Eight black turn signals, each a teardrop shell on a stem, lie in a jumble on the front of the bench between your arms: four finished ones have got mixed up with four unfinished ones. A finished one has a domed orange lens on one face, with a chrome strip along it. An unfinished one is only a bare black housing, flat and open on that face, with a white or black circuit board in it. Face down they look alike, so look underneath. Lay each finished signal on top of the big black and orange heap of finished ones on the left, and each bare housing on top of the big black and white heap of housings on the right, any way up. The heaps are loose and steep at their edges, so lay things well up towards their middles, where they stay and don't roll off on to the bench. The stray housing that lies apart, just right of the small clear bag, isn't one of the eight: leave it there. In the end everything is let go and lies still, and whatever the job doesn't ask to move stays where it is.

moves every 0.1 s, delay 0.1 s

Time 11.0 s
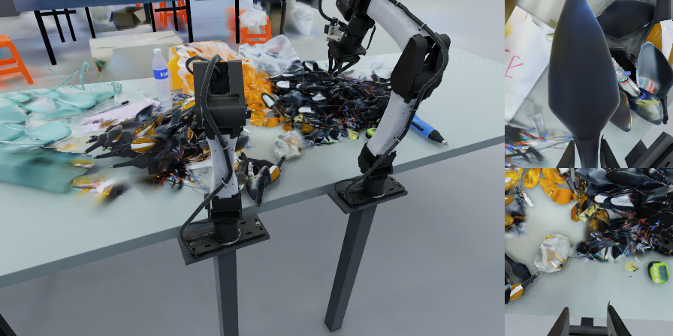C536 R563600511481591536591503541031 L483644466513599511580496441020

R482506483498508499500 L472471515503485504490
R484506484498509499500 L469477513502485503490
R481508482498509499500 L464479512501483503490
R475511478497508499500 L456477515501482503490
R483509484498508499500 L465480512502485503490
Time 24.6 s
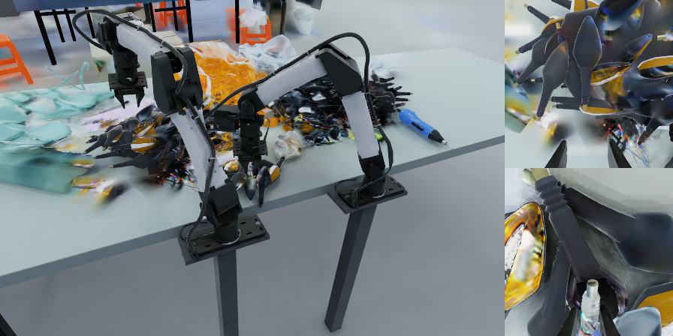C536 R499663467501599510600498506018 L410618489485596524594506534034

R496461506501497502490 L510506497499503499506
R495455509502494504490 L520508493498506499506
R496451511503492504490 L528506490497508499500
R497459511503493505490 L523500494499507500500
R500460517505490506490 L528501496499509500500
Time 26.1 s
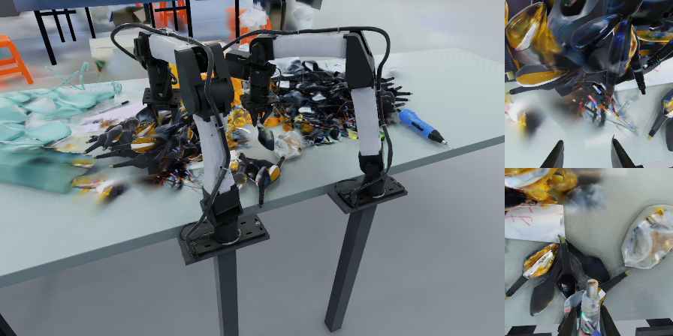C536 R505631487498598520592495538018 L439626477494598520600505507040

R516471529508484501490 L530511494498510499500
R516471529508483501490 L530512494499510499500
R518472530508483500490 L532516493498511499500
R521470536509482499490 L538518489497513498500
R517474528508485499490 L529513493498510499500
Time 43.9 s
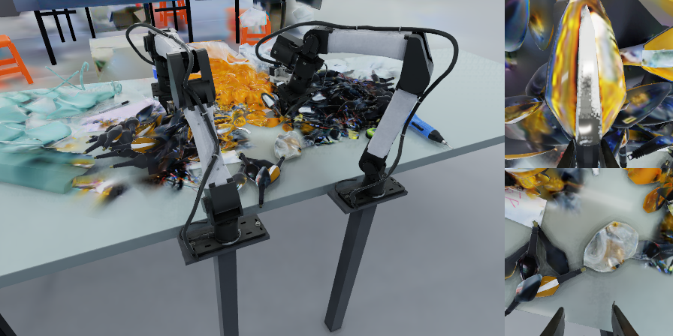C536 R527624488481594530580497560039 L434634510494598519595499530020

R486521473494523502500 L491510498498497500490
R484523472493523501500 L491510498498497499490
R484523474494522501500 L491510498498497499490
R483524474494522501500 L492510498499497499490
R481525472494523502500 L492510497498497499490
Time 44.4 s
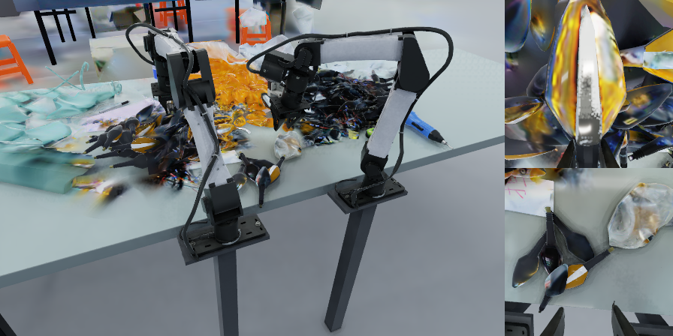C536 R522630474484596523591505541039 L434634510494598519595500530020

R481524473494521502500 L492510497498497499490
R482526471494522502500 L492510497498497499490
R482526469494522502500 L492510497498497499490
R483526471494521501500 L492510497498497499490
R484525473494520500500 L492510497498497499490
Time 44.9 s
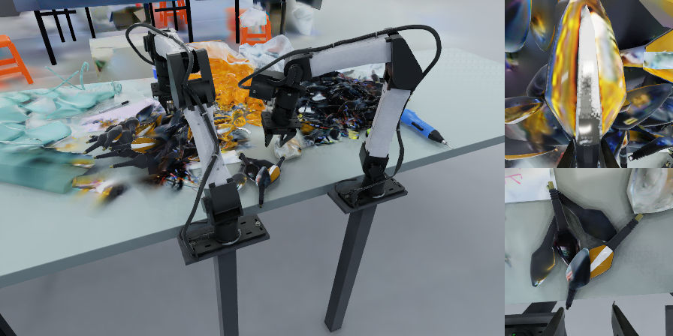C536 R515637462485597519597511520039 L434634510494598519595500530020

R485524477495519500500 L492510497498497499490
R487521479496516500500 L494509498499497499490
R489519482497514500500 L497506499
R491516486498511500500 L499503500
R492515489498510500500 L500503500
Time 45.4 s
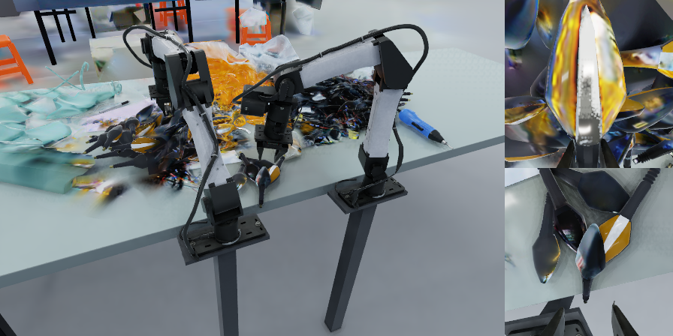C536 R511643453486598514599514501039 L432636510494598518595499532020

R493514491499508499500 L500503500
R494514491499507498500 L500503500
R493514491500506498500 L500503500
R492513491500505499500 L500503500
R491512491500505500500 L500503500
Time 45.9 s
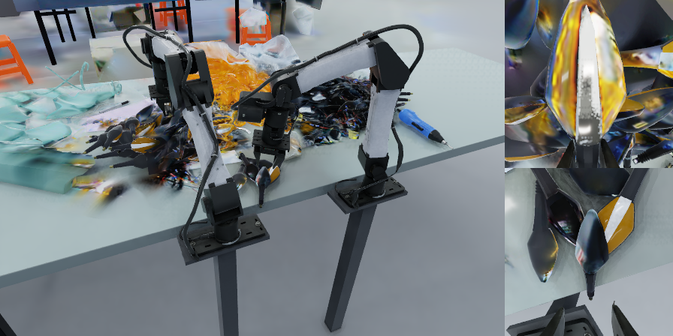C536 R509646450488599512599513493039 L432636510494598518595499533020

R492510493500504500500 L500503500
R494509496501503499500 L501504499
R495508498 L501503499
R495508498 L501504498
R495508498 L501503498
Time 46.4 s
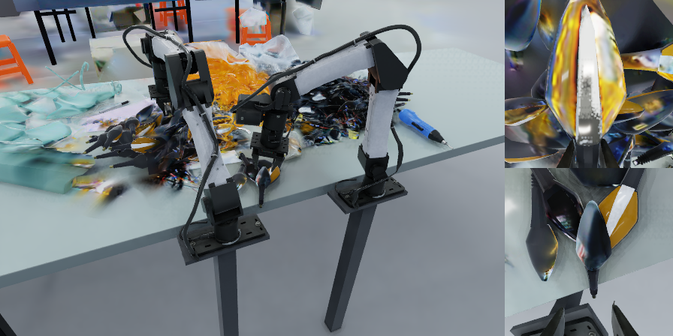C536 R509647448488599511598514489039 L431636510494598519594499533020

R495507498 L501504498
R495507498 L501504498
R495507498 L501504498
R495507498 L501504498
R495507499 L501503498
R495505500 L501503498
R496502501
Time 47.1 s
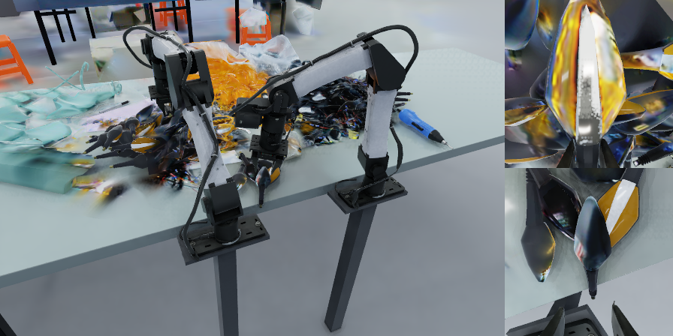C536 R508649448489599511599512489039 L431636510494598518594499533020

R496500502
R496500502
R496500502
R496500502
R496500502
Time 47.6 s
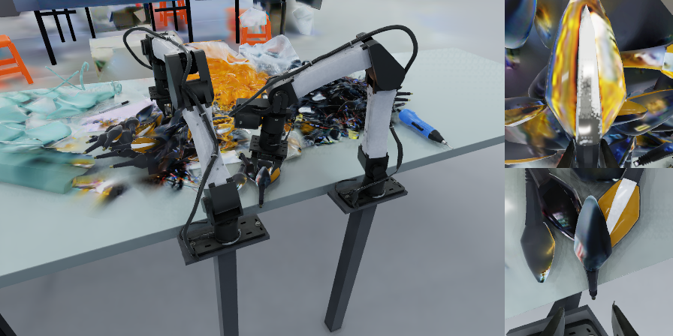C536 R508649448489599511599512489039 L432637510494598518594499533020

R496500502
R497500502
R497498501
R497498501
R498498501
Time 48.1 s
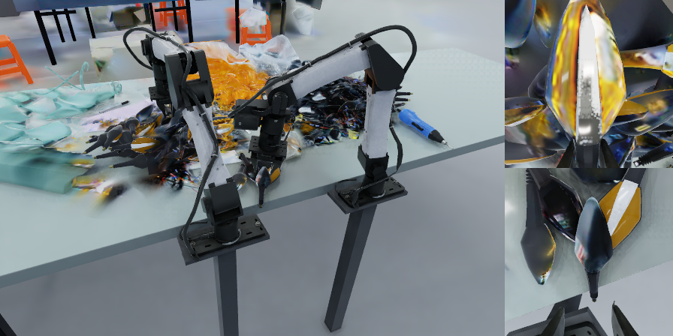C536 R508649448489599512599512489039 L432637510495598518594499533020

R498498501
R498498501
R498498500
R498498500
R498498500 L500502500
R498498500 L500505500
R498498500 L500505499
R498498500 L500504499
R498498500 L500503500
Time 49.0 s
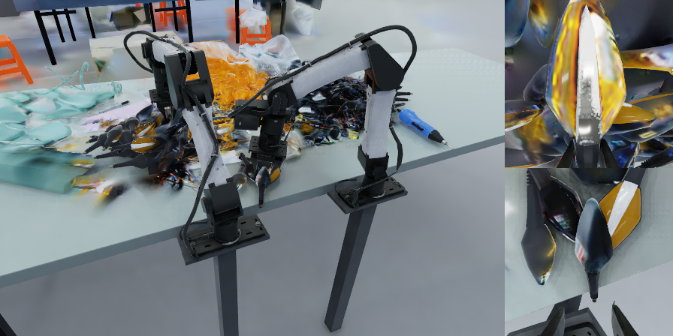C536 R508649448489599512599512489039 L431640510495598517594499533020

R498499500 L501503499
L501502499
L502503497
L502504496
L503507496
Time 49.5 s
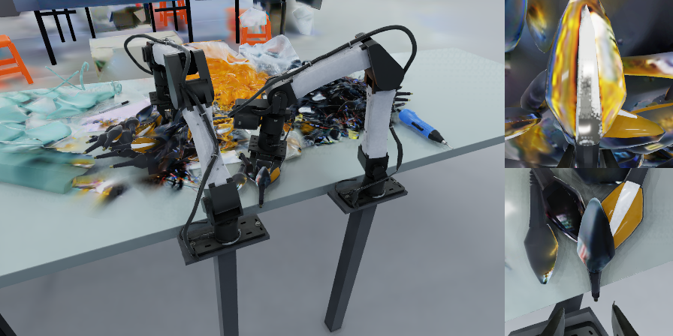C536 R507649448489599512599513489039 L431642511494598519594500533020

L503509495
L503511495
L500500500500500500490
hold
hold
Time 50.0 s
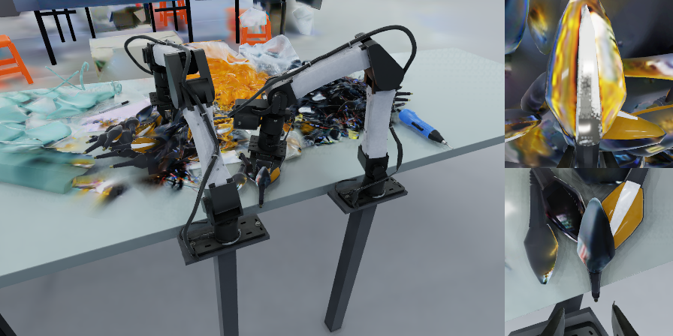C536 R507649448489599512599513489039 L431642511493598521594500533020

hold
R500514498 L500500500500500500515
R501529496 L500500500500500500515
R508532497 L500500500500500500513
R516541499500500494500
R513544500500500495500
R514537500500500495500
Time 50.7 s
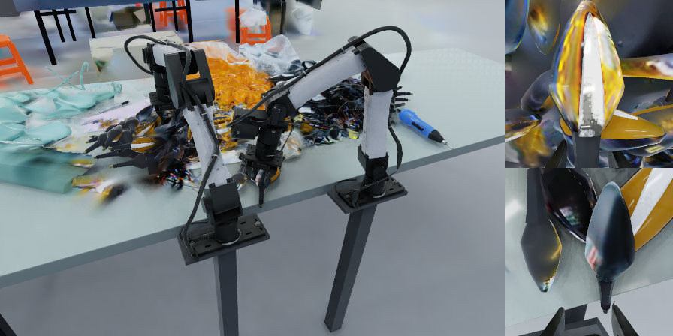C536 R504657447483598512598518489039 L431642511493598521594500533034

R517532500500500494500 L501487498
R515525500500500495500 L502474495501500501500
R517525501500500494500 L502460494503500502500
R516521501500500494500 L501451494505500503500
R513515501500500496500 L502445493507500503500
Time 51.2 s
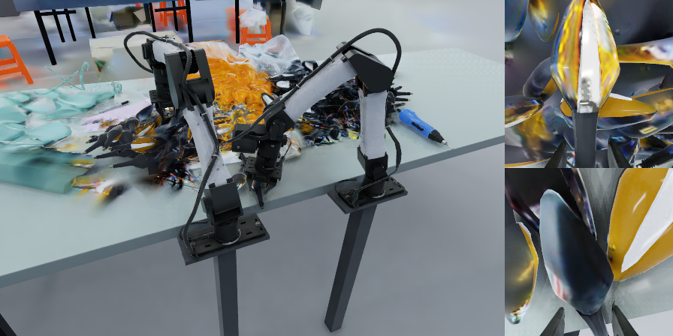C536 R504666447485598512598517489039 L432638508495598517594499533034

R513512500500500496500 L500453496508500504500
R514511501500500495500 L502458494507500504500
R514510501500500496500 L504465490505501503500
R514509501500500496500 L505467489505501503500
R514509501500500496500 L504468491505501503500
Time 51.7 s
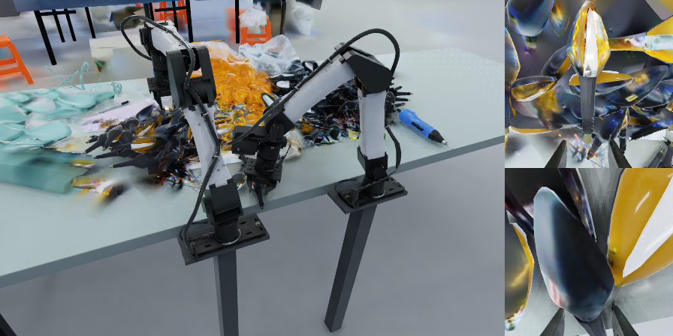C536 R504667447485598512598517489039 L433627505493598520594500534034

R513508500500500496500 L504471491505501503500
R513508500500500496500 L503475493504501502500
R513508501500500496500 L502478493504501502500
R513508501500500496500 L502479494503501502500
R511506501500500496461 L502480496504501502500
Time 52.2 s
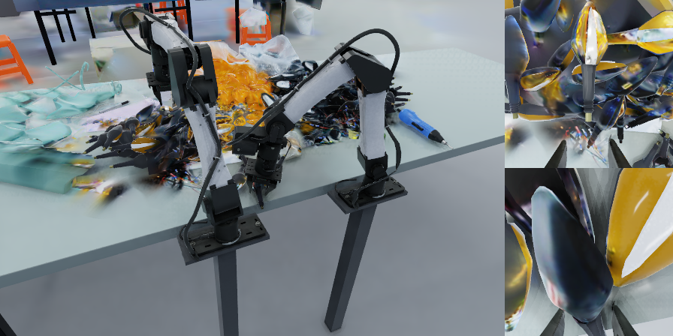C536 R504667446485598512598517489039 L434622502492597522594500534034

R509503501500500496461 L502482498504501503500
R508502501500500496478 L501483499504501503500
R507501500500500497479 L501484499504501502500
R506501500500500497479 L501485500504502502500
R505501500 L501486500503502502500
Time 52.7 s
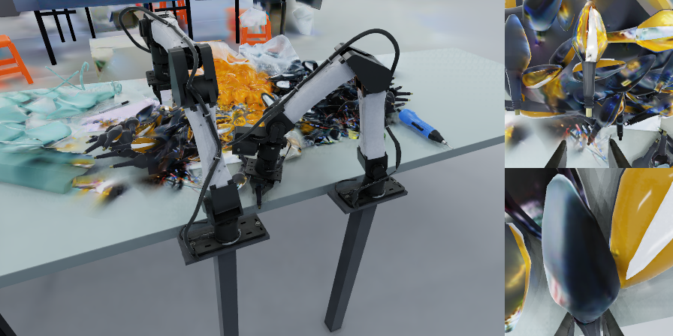C536 R505668446485598512598516489022 L434621501492597522594500534034

R505501500 L501486500503501502500
R505501500 L501485500504501502500
R505501500 L501486500503501502500
R505501500 L501486499503501502500
R505501500 L501486500503501502500
R504501500 L501486500503501502500
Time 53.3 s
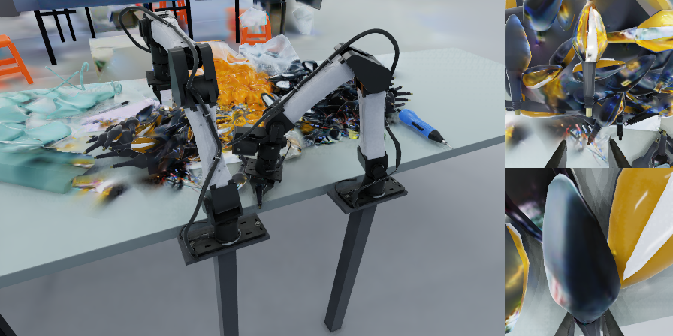C536 R505668446486598512598515489022 L434621501492597522594500534034

R503501500 L501486500503501502500
R502501500 L501486500503501502500
R502501500 L501487500503501502500
L501489500503502502500
L501491499502501501500
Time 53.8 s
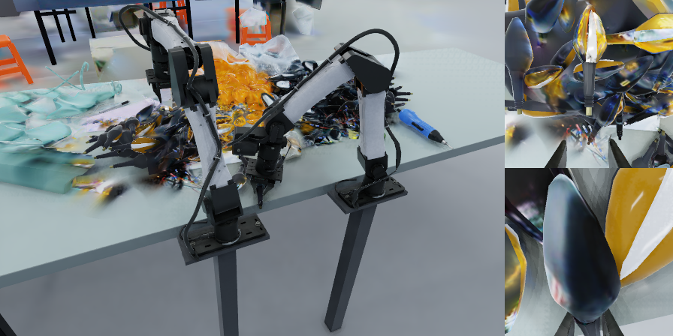C536 R506668447487598512598514489022 L434619501491597523594500534034

L501492500
L501493500
L501494500
L501496500
L501495500
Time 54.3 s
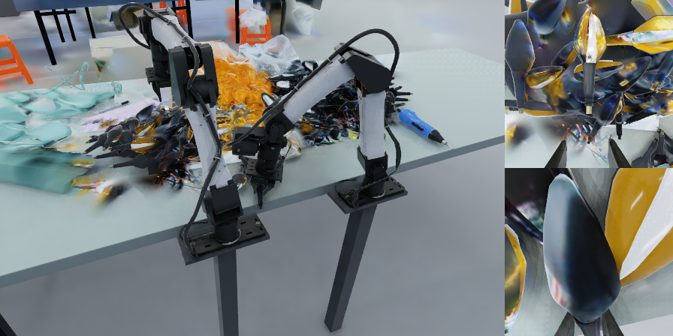C536 R506668447487598512598514489022 L434618501491597524594500534034

L501495500
L501495500
L501496500
L501496500
L501496499
L501496500
L501496500
L501496499
R500487501 L501496500
R500474503 L501496500
R494460504 L501496499
R486449504500501507490 L501496499
R484442505500502510490 L501496499
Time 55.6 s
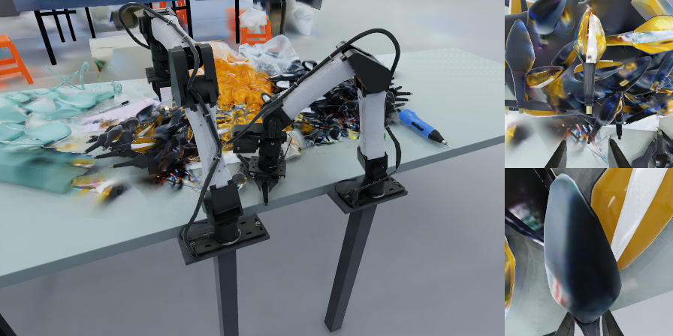C536 R509663447496599513599506489022 L434618501491597524594500534034

R485454506500502510490 L501496499
R489456511502504510490 L501496499
R494456517503507508490 L501496500
R495448521504509509490 L501497500
R492455519504508510490
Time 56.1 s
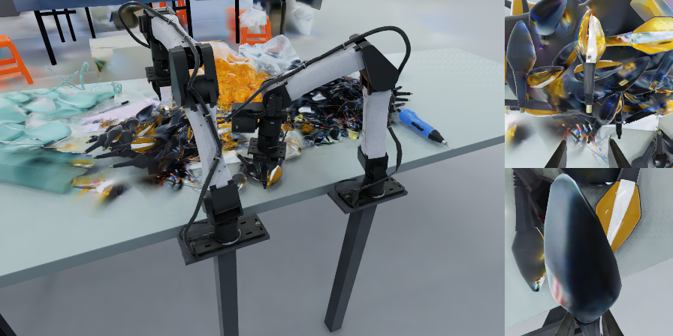C536 R509649449495599513599507486022 L434617501491597524594500534034

R495459524505508510490
R502463531505508509490
R505459538506509509490
R502463530505507509490
R502465530506506509490
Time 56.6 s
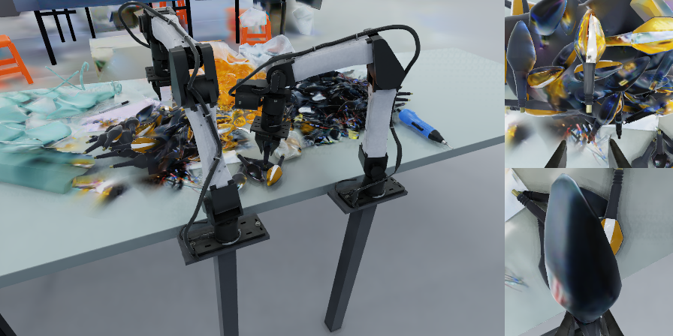C536 R510638458493598517596511475022 L434617501491597524594500534034

R506468534506506508490
R510466541507507508490
R506468532506504508490
R507468532507503508490 L511502497500503500500
R509468534507504507490 L522504494500506500500
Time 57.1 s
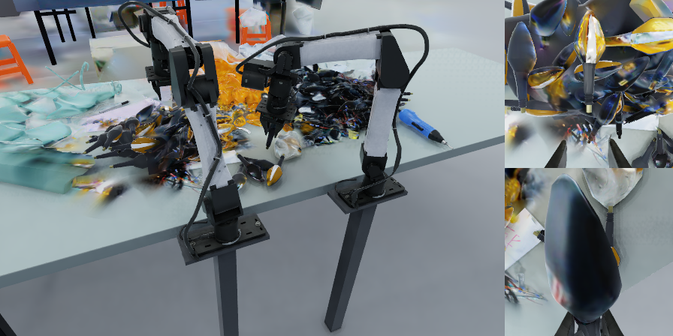C536 R514630470492597521593515465022 L434617501490596525594501534034

R513465541507506507490 L531507491500508500500
R508469532507504508490 L527509495499507499500
R509470532507503508490 L530513494498508498500
R511470535507503507490 L535518493498510498500
R514468541508505507490 L544520490498512498500
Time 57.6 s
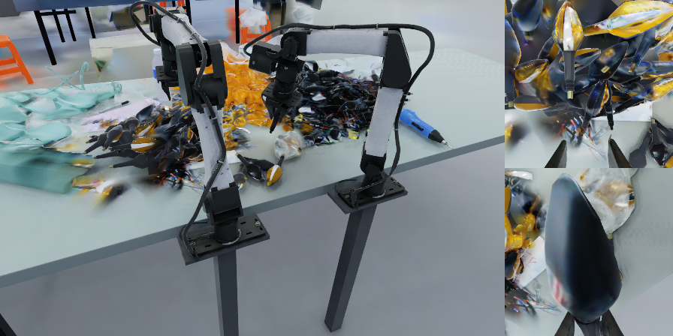C536 R518624482490596525589520458022 L444616498491596527597501526034

R510471531507503506490 L535514492499510498500
R511472531507503506490 L534514492499509497500
R513473536508504506490 L537518492499509497500
R516472542508505506490 L546522490498511497500
R512476531507503505490 L536518493498509497500
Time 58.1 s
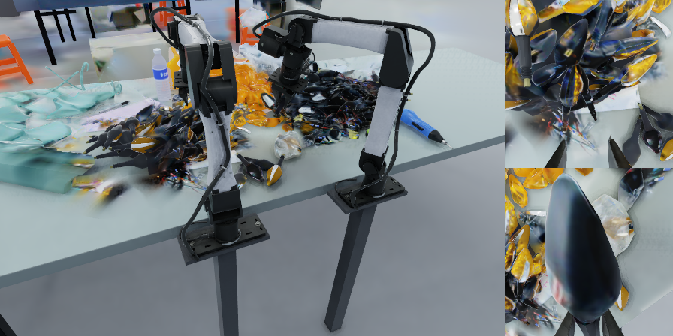C536 R524618496490595529583524450022 L458619494495596529599502512034

R512477531507502505490 L535517492498509497500
R513479534507503505490 L537520492498509497500
R515478542507505506490 L545523489498511496500
R508481532506503506490 L534520491498508497500
R506484533506502505490 L533520490498507497500
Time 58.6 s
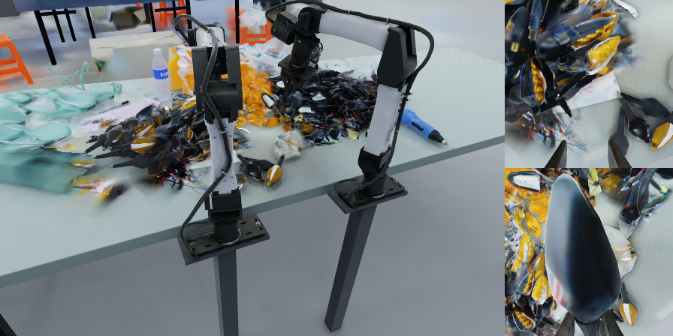C536 R531613509490593535577529444022 L473623491499595530600501497034

R507486536506503505490 L537523490499508497500
R511485544507504506490 L544526487498509497500
R508486534506503505490 L533522489497506497500
R508486533506502505490 L531523489497505497500
R508486537506503506490 L534525490498506497500
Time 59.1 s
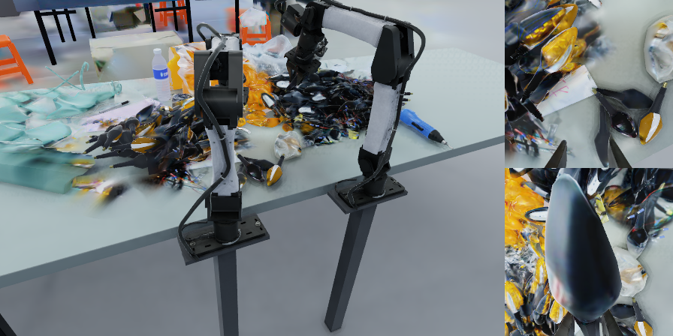C536 R536611522489592538571534439022 L487627488504595532599501483034

R512487544507504506490 L541528486498508497500
R508488534506503505490 L531524488497505498500
R508489533506502504490 L529526487497505498500
R508488538507503505490 L532528488498505498500
R512488545508505506490 L537532485498507499500
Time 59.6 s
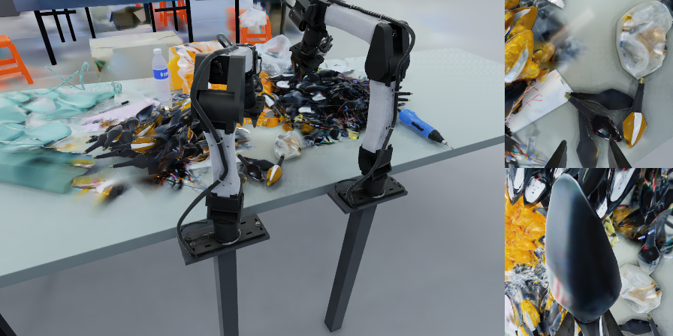C536 R540610536488590542565539434022 L500633485510594533596500471034

R509490534506503505490 L527527487497505500500
R509490534506503505490 L524527487497504500500
R510489538507503505490 L525529489499504500500
R513489545508505506490 L530533486498506500500
R510491534507503504490 L520528486497504501500
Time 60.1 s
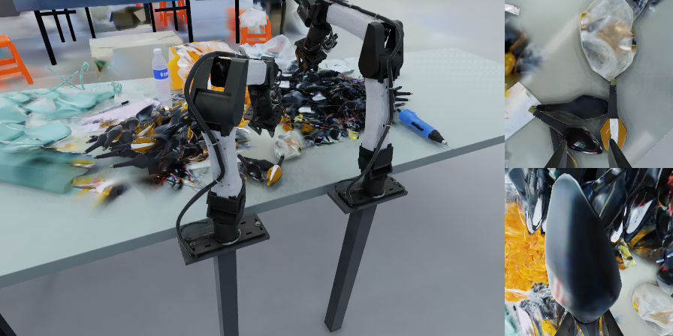C536 R545611550487588546556545431022 L514639482516592535591499459034

R509492534506503505490 L514525488497502501500
R510491538507503505490 L512524491497501502500
R514492546508505506490 L513525490497502502500
R511493534507503504490 L509524491497501502500
R510495533506503505490 L503523491495499502500
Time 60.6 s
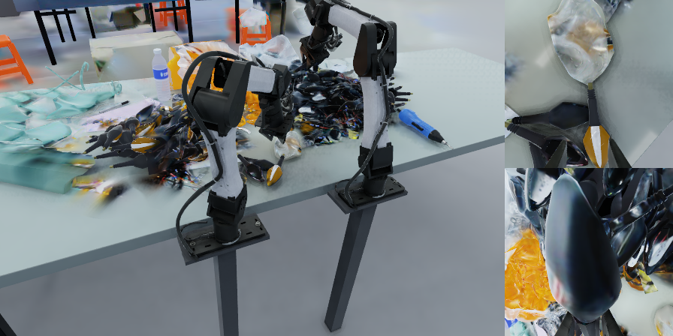C536 R551613565487585550548550428022 L522643480519591536588500452034

R510494537507503506490 L499521493495498502500
R514495545508505506490 L498519494495497502500
R512497534506504505490 L498519494495498502500
R510499530506504505490 L498519494495498502500
R507497529507504505490 L498519494495498502500
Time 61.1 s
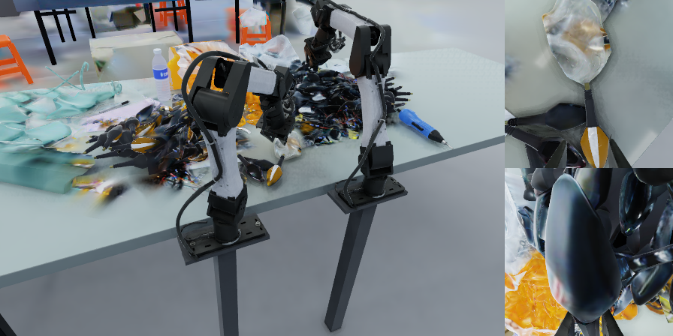C536 R556617577486583553542554427022 L522644479520591536587500452034

R508496530507504505490 L498519494495498502500
R509498526506504505490 L498519494495498502500
R508497523506504505490 L499517494496498502500
R507494519506503504490 L499511496497499502500
R505493517505502503490 L500505498
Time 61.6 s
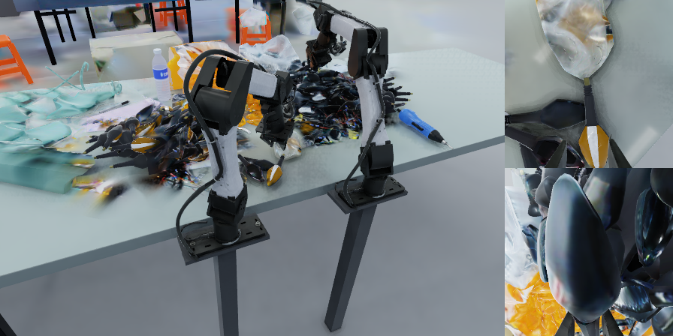C536 R558621586485581556536558426022 L522647478518593533588500453034

R504493516505501502490 L500502500
R505493515505500502490
R505493514505500502490
R505492515505500501490
R504490514505500501490
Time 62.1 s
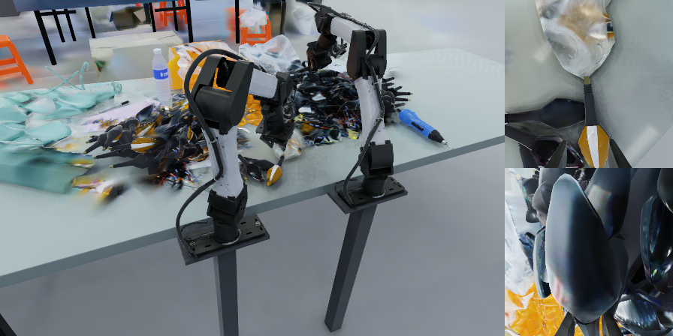C536 R559623589485581556534558426022 L522648478517593532588500453034

R503489511505500501490
R504489508505500501490
R504489507505500501490
R504489507504500501490
R503490506504500500490
